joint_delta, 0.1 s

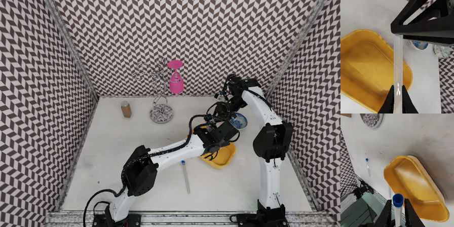R joints 9 130 131 -92 -34 -1, 414 -141 171, -10 55 -83, 14 -82 -56, 22. L joints -61 120 107 -39 -20 -65, 317 -143 160, 57 -34 -75, 5 -89 45, 12. Camera -111 68 878, 63 1 -78, 0 -100 -1

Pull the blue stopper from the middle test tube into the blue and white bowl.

R496498489517497495526 L500504506500499500488
